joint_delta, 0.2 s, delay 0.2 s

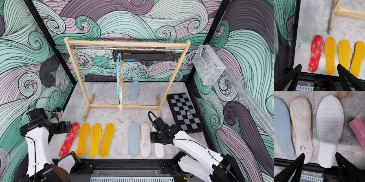R joints 36 58 32 -50 1 35, 153 -195 68, 22 14 -97, 3 -99 -13, 75. L joints 36 55 51 -64 11 26, 184 398 165, 40 6 -91, 13 -99 0, 89. Camera -126 -64 877, 65 1 -76, 1 -100 -1

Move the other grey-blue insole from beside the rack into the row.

R494609592599551420513 L500500500500500500501
